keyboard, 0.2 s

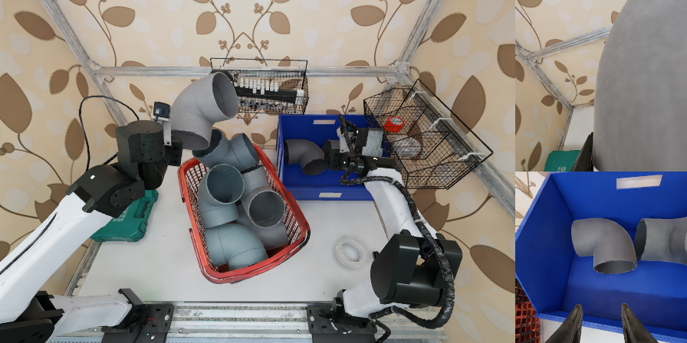R 262 551 512, -18 63 75, 98 13 13, 37. L -247 372 424, -17 27 95, 94 32 7, 10. Camera 799, 0 78 63, 100 1 0

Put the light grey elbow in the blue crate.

R> a8 r25 s12 k2 e2 j8 x1 L> d30 r4 s2 e1 x10
